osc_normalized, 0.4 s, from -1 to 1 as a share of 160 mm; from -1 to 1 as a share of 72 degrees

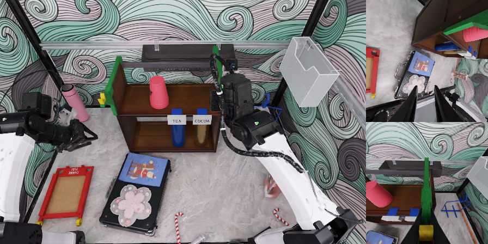R 392 -182 434, 95 0 -32, 0 -100 0, 13. L 292 255 311, 41 -46 -79, 18 -81 56, 32. Camera -127 -54 880, 65 0 -76, -1 -100 -1

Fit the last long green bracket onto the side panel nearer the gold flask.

[0.002, -0.015, -0.006, -0.019, 0.001, -0.001, 1.00, 0.000, 0.000, 0.000, 0.000, 0.000, 0.000, 0.35]
